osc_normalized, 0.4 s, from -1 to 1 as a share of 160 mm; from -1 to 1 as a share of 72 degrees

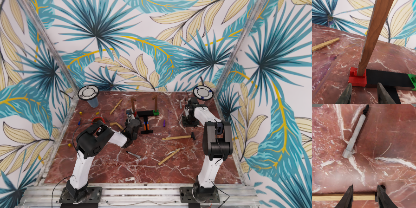R 395 -291 58, 19 2 -98, 7 -100 -1, 39. L 460 71 66, 96 5 -27, 11 -97 21, 38. Camera -110 -60 911, 63 -2 -78, 0 -100 2

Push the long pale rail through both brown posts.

[-0.049, -0.094, -0.003, -0.012, 0.073, 0.006, 0.16, 0.002, -0.002, 0.001, 0.000, 0.000, 0.000, 0.16]
